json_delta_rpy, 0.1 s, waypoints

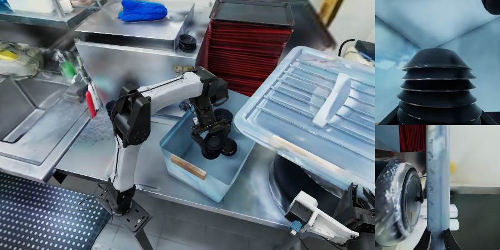R 225 -266 425, 93 36 -1, 0 1 100, 15. L 310 58 183, -22 -54 -81, 89 -46 6, 75. Camera -94 -139 784, 53 41 -74, 61 -79 0

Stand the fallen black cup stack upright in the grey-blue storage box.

{"right": {"position": {"x": 0.1, "y": 0.0, "z": -0.5}, "rotation": {"roll": 0.2, "pitch": -0.1, "yaw": -0.5}, "grip": 0.00}, "left": {"position": {"x": -6.0, "y": -18.5, "z": -65.0}, "rotation": {"roll": -5.8, "pitch": 8.3, "yaw": -5.8}, "grip": 0.35}}
